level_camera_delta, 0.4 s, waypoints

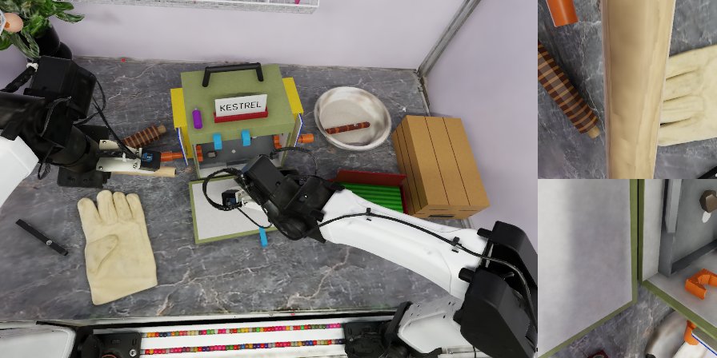R 83 627 300, 4 77 64, -13 -63 77, 21. L -254 550 285, -3 96 27, -2 27 -96, 19. Camera 734, 8 89 45, 100 -9 0

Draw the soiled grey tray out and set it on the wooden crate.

R449506525505489509499 L504513485487507498486
